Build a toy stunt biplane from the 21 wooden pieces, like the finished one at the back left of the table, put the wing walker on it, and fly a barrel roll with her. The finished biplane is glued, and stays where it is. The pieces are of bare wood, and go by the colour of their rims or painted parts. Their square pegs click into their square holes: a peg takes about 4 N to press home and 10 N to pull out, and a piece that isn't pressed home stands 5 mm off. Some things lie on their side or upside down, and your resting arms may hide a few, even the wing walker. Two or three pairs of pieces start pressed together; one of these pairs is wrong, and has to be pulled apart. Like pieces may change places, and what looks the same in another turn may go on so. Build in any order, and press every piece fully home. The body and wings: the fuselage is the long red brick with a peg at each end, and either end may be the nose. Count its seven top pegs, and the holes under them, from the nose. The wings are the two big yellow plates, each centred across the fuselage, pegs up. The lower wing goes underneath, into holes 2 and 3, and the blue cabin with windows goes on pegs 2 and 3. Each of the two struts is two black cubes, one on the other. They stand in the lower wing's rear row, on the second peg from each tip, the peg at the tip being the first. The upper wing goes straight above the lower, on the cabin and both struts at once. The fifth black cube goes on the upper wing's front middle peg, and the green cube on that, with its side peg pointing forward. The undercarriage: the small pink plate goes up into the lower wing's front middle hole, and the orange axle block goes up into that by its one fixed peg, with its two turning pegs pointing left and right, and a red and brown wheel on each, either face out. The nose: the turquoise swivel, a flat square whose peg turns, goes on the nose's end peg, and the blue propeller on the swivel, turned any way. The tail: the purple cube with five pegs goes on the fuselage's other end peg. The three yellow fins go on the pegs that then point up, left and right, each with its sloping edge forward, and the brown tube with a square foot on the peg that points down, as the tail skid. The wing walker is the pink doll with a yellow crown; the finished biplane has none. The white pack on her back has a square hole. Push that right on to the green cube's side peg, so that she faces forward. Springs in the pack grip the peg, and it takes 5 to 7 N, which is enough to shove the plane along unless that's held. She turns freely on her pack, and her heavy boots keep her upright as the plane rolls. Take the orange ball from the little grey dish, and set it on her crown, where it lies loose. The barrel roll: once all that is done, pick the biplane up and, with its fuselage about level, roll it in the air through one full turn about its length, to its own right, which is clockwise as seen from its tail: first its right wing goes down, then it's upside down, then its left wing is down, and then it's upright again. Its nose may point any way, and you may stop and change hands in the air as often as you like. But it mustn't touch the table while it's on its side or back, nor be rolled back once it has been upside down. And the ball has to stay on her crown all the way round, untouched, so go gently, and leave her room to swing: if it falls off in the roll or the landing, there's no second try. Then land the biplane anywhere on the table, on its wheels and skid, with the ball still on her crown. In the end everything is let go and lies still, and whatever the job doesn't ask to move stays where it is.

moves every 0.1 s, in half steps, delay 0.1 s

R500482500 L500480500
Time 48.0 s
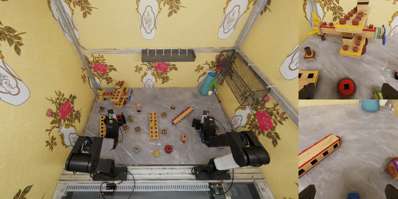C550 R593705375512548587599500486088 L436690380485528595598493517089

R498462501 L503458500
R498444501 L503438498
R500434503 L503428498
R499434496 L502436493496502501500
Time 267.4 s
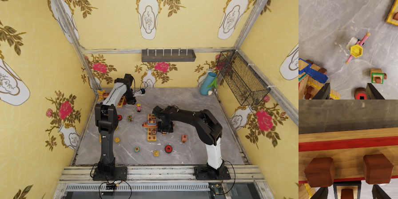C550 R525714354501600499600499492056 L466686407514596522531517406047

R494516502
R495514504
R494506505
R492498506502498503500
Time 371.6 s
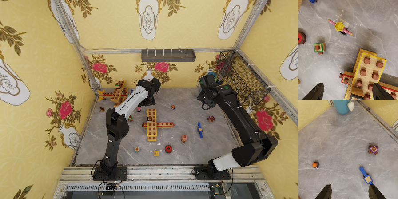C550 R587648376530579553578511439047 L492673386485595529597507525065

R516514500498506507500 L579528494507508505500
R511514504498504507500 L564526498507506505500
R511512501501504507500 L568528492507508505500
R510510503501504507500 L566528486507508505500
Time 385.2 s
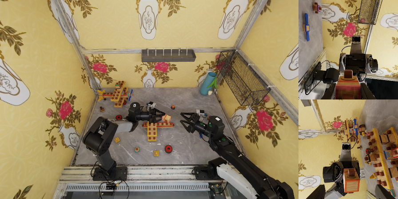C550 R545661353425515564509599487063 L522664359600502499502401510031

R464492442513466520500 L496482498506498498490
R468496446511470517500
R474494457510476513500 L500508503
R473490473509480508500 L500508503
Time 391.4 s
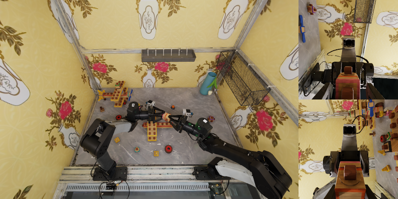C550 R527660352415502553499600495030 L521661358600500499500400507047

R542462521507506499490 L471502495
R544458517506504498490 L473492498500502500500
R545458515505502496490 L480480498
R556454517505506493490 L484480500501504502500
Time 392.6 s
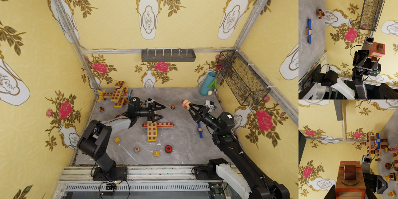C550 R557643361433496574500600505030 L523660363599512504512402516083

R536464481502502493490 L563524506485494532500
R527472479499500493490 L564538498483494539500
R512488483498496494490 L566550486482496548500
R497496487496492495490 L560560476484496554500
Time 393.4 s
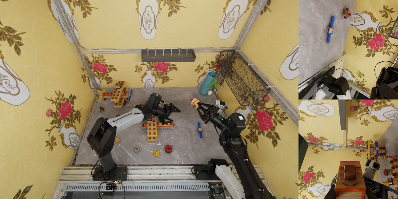C550 R565639359438496578502600507030 L541668357586551501549416523083

R489496493498492497490 L503584446497506558500
R491494495500494497490 L499582444500510558500
R495496497 L492582445502512557500
L488580446503514556500
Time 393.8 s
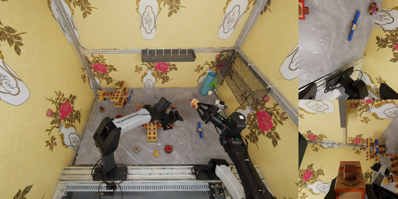C550 R564638358436497577503600506030 L542677349572569498568430521083

L481578446505516555500
L475576446508516555500
L472570448508518555500
L469566448509520554500
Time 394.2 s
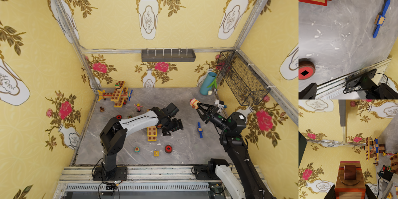C550 R564638358435497576504600506030 L540688339550587495587451510083

L464562452508522552500
L460560453511524553500
L457554455511524553500
L455550456511526553500
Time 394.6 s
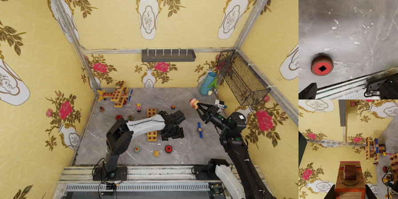C550 R564638358435497576504600506030 L537695333532595495595468498083

L453544460511526550500
L453538466510522545500
L458532472508520539500
L469530484505512529500
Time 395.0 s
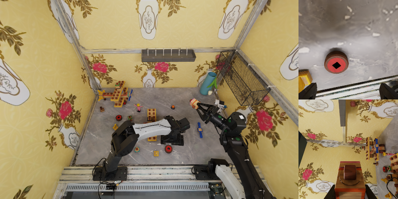C550 R564638358435497576504600506030 L532701326510599498598489483083

L478528492503508520500
L482528494502504516500
L484530492501502514500
L485536491500502513500
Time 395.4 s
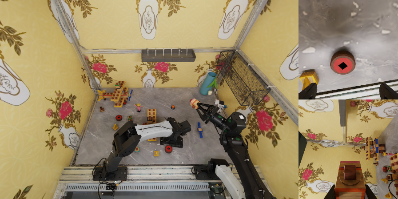C550 R564638358435497576504600506030 L531702326507600500598494480083

L484540490498502514500
L486538488498502514500
L489530489499502511500
L490524490500500510500
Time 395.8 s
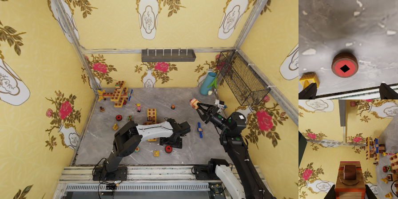C550 R564638358435497576504600506030 L531705326505600500598495480083

L490522490500500510500
L490518490500500510500
L490518490499500511500
L488518491497500510500
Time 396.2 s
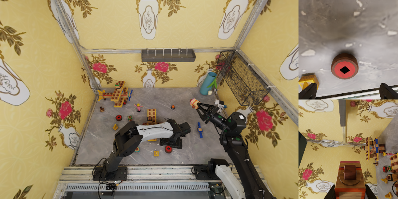C550 R564638358435497576504600506030 L531706326504600501598496479083

L489512493498500507500
L490504497
L493498498
L496498498
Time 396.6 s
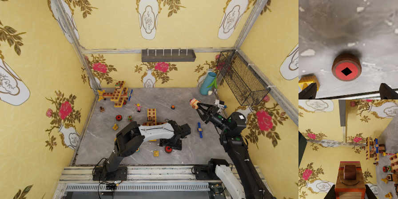C550 R564638358435497576504600506030 L530708325501600500598499479083

hold
hold
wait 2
L499512498500498500500
L496526498500498503500
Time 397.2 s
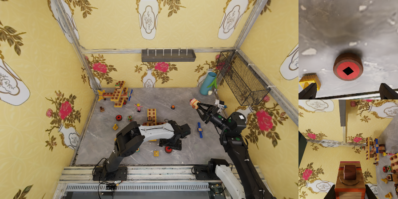C550 R564638358435497576504600507030 L529708325500600499598499479083

L499538498
L507544502
L511536504
L514534504
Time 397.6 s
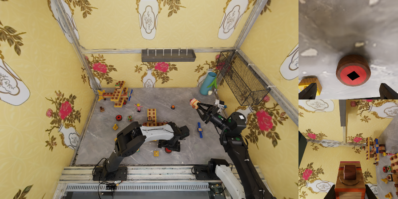C550 R564638358435497576504600507030 L527714324497600498598502480083

L514530504
L514530504
L511528504
L511526504
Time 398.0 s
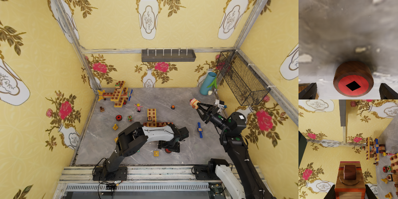C550 R564638358435497576504600507030 L528717324498600499598502480083

L511524504
L514516504502500496500
L515506506502500493500
L512504506502500496487
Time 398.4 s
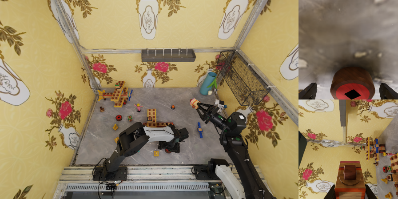C550 R564638358435497576504600507030 L528719324499600499598501480083

L511504504502500496487
L508504504500500497460
L508504504500500497460
L508504504500500497460
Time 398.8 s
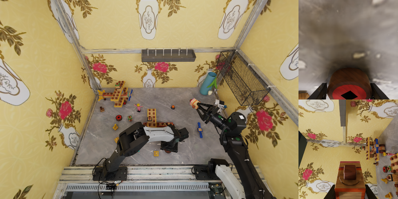C550 R564638358435497576504600507030 L528719324499600499598501480053

L508504504500500497460
L507504502500500497460
L507504502500500497460
L507504502
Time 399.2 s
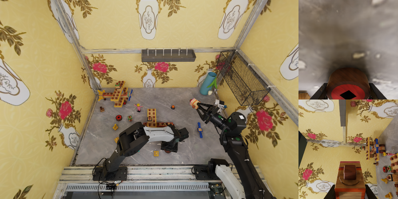C550 R564638358435497576504600507030 L529719324499600499598500480051

L507504502
L507502502
L507502502
L504502502
L503502500
L503502500
L503502500
L503502500
L503502500
L503502500
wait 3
L503480500
L502458499
L500444500509506498490
L493434501518510501490
L486430501531516501490
L488420504544520498490
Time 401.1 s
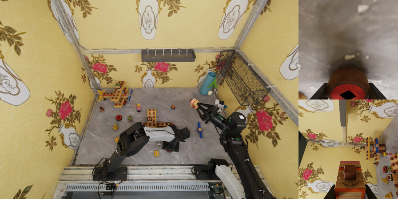C550 R564638358435497576504600507030 L531717325501600504597500477051

L487412510551520493490
L491412517555518492490
R485524504489492499490 L492414522557516491490
R469550509478484495490 L491416525557516491490
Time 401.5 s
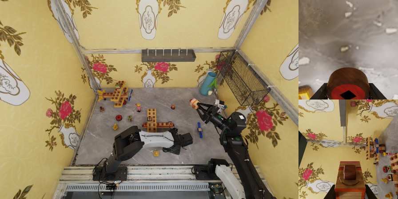C550 R564638358435497576504600507030 L532710324506597523595502468051

R456572509468476492490 L490410523558514490490
R451588506461472490490 L492404522560512488490
R452588494460472488490 L492396519562510484490
R450588486462470487490 L491392517562508484490
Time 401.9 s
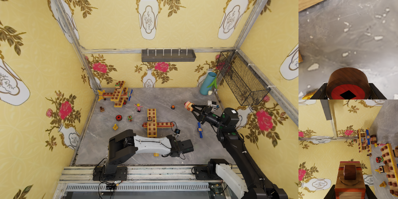C550 R557651361427513567507599487030 L533702325514587548591507460051

R450580476466468489490 L488388517562506482490
R451582470464468490490 L485384517561504480490
R453584463461468490490 L480382516562502479490
R452580459461466490490 L476378514561500477490
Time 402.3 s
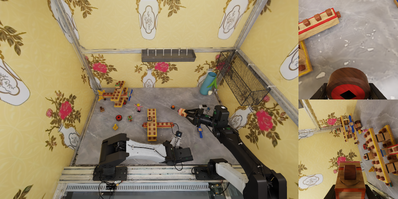C550 R551661359420526553513595473030 L533694324522573564590510457051

R454576452463466491490 L483410534548496483490
R455574446463466491490 L492444552533494487490
R457572439461466493490 L496460547521494491490
R462564439462466494490 L490466536516494495490
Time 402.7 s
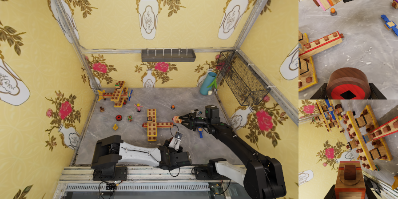C550 R543674353414539532524587457030 L534686328529558577590511458051

R473544450472474497490 L489468519513496497490
R479536451473476498490 L486472511510498500490
R480528452476478499490 L483476511508496501490
R480528452476478499490 L480478510507496502490
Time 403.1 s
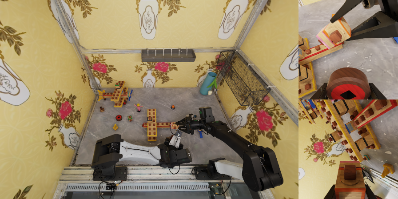C550 R540680348412545518531581449030 L535685329530555578590509458051

R481526454476480499490 L479478509507496502490
R487518462482486499490 L481480508507496502490
R491514466483488501490 L482480506
R492512468486488501490 L488482504
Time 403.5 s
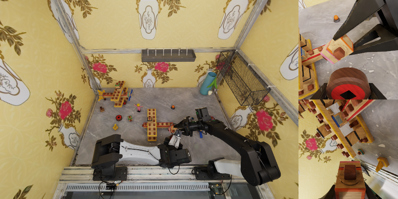C550 R538683345412547510535577446030 L533684330528554579591512460051

R493514465483488501490 L494486502
R491514463483488501490 L497494502
R491514463483488501490
R491512466483488501490
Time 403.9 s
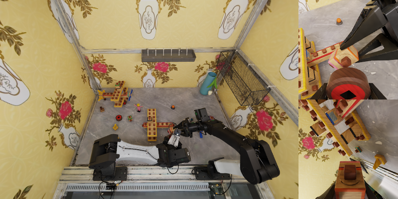C550 R537685343412547506537575445030 L532682330528553580591512461051

R494510469484490502490
R495506474487492503490
R495502478488492501490
R495502478488492501490
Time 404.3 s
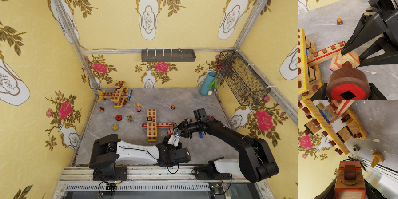C550 R537686342412548503538573443030 L532682330528553580591512461051

R495502478490494503490
R497502477490494503490
R498502478491494502490
R500504484493496501490
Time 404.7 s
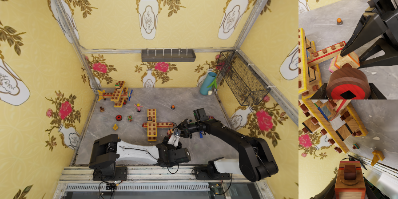C550 R536686341412547501538573443030 L532682330528553580591512461051

R500502490
R499502496
hold
hold
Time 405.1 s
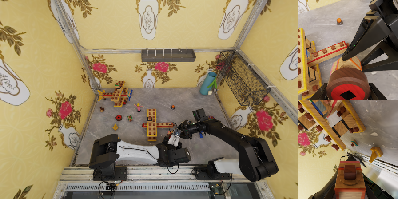C550 R536686339412547498539571441030 L532682330528553580591512461051

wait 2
L503502500
L504504502499498498490
L505506503
L504506505
L505506503
L505506503
L507506502
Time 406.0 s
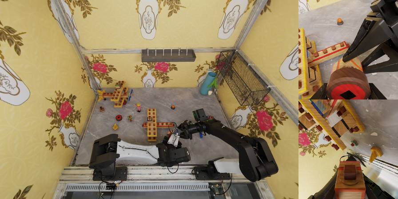C550 R536686339412547498539571441030 L532682331527553580591512461051

L506506501
L506506501
L506506501
L506506501
L504504502
L504500502
L504498505
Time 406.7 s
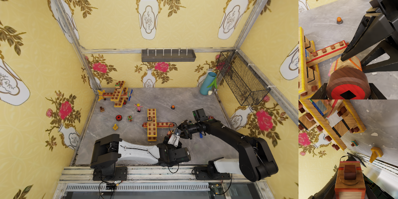C550 R536686339412547498539571442030 L532683331527553580591512461051

L504498505
L504500505
L502502503
L504502502
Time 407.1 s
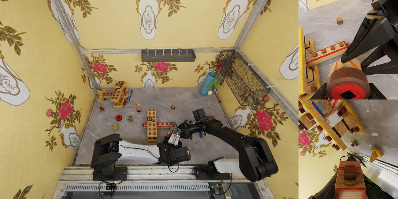C550 R536686339412547498539571441030 L533683332527553580592511462051

hold
hold
hold
hold
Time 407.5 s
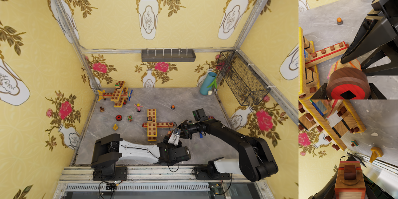C550 R536686339412547498539571441030 L533683332527553580592511462051

hold
R495490484495494507490 L498514514500500503490
R487478467488488514490 L495526527499498506490
R482470455483484521490 L491530530501498507490
R481460444480480526490 L485532527499496508490
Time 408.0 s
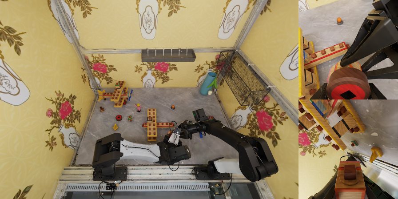C550 R536686339412547498539571441030 L533685334527553580592512462051

R479460445480480526490 L486526521499496506490
R481460446480480526490 L488524520498494504490
R487470464486488518490 L493514513498496501490
R491480479491492512490 L498508507499498498490
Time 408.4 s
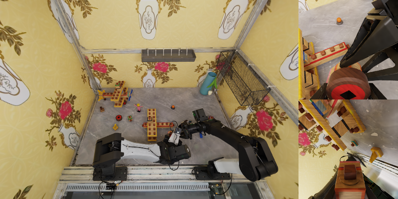C550 R536686339412547498539571441030 L533685334527553580591513461051

R496486488496496508490 L501502504500500497490
R498492494497498505490 L503498500
R500496500498500501490 L504496499499500496490
R504500505502502499490 L506494498499502493490
R506502511503504498490 L506492495499502493490
R508504514503506495490 L508490494499502493490
R509508518505508493490 L509488493499502493490
R510510523508508491490 L510486490501504492490
R510510523508508491490 L508488491499502493490
R510510520508508491490 L505490493499502493490
R509510518507506492490 L505490493499502493490
R509510518507506492490 L507490492499502493490
R509510518507506492490 L505490493499502493490
R509510518507506492490 L505490493499502493490
R509510518507506492490 L505490493499502493490
R509508518507506492490 L505490493499502493490
R508508517507506492490 L505490493501502494490
R508508517508506494490 L505490493
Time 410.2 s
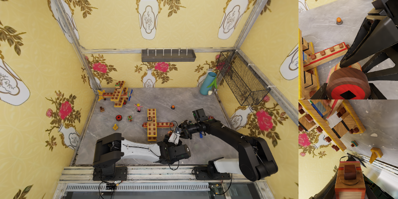C550 R536687339412547499539571441030 L534685334527553580591513461051

R508506517506506495490 L505490493
R507506515506506495490 L505490493
R507506515506504495490 L503490495
R507506515506506495490 L503490495
R507506515506504495490 L503490495
R507506515506506495490 L503490495
R507506515506506495490 L503490495
R507506515506504495490 L503492495
R507506515506504495490 L503490495
R507506515506506495490 L502496496499500498517
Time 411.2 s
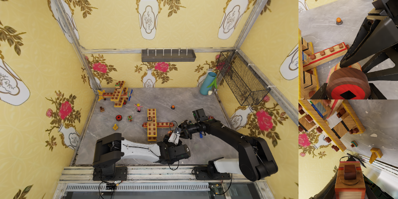C550 R536687339412547499539571441030 L534685334527553580591512461051

R507506515506506495490 L502500499500500500517
R507506515506504495490 L502500499500500500516
R495494491 L491510512499496506500
R488490479493492508490 L478512507499494511500
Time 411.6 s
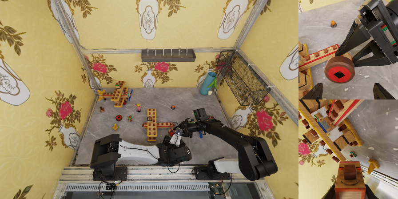C550 R539690344416554507541571443030 L537681331534551579590506457067

R488486479493492511490 L472504494500492513500
R490486480493492511490 L455490485501492517517
R491486479493494508490 L439480477503490523517
R492490483495494507490 L413476497510488535509
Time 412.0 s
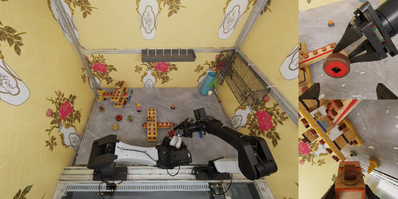C550 R538689343415552505540571442030 L535678325536552577589504455083

R494492489497496505490 L394478517516486546500
R495492494 L383482529521486555500
R498494497 L379482534523486558500
L380480531524488560500
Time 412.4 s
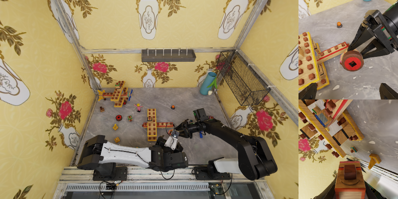C550 R538688342413550503539571442030 L524670324530552580589516457084

L381478533524490560500
L382476535524492563500
L380474536525492564500
L385478535522492564500
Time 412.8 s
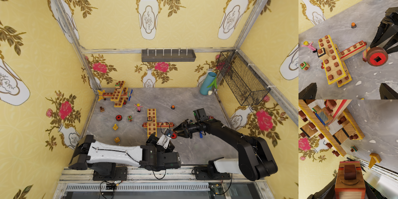C550 R538688342413550503539571442030 L511663325521550584586532459084

L384480541521492568500
L384480546517492573500
L404488543514492566500
L404492546508490568500
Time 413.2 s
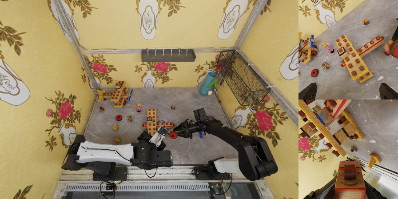C550 R538688342413550503539571442030 L501659328514549586580546461084

L405496547501490573500
L403500551493490575500
L403506548485490575500
L408518542476492573500
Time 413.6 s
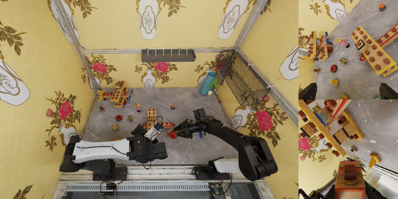C550 R538688342413550503539571442030 L489657335498551586567564463084

L413526538469494573500
L419534536461496569500
L422536534456496563500
L428542531449498558500
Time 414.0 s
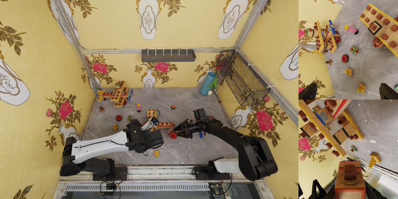C550 R538688342413550503539571442030 L480659340486559579556571457084

L434548529447500555500
L438554531440504550500
L440556530437506542500
L442558533435508534500
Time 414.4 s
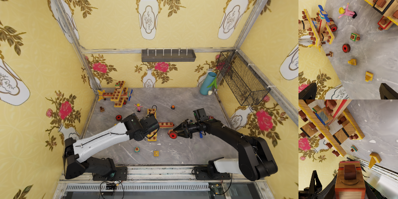C550 R538688342413550503539571442030 L473663346475571566545569443084

L448558534434512526500
L450562537432516518500
L451562538433518509500
L451562541434522501500
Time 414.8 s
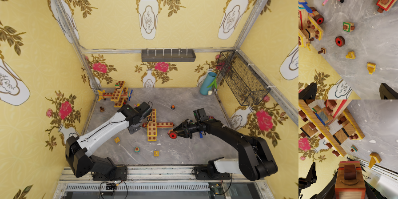C550 R538688342413550503539571442030 L464669355472585544540552424084

L453562540437526494500
L453564540440530486500
L453566540444530481500
L450568540448532473500
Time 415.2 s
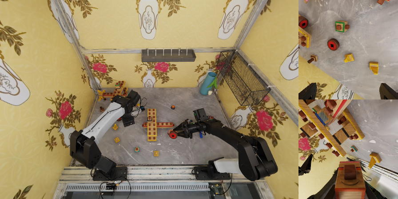C550 R538688342413550503539571442030 L457674364482595527535532412084

L450568540451532467500
L449570535457532462500
L451570531461532457500
L453572527467532452500
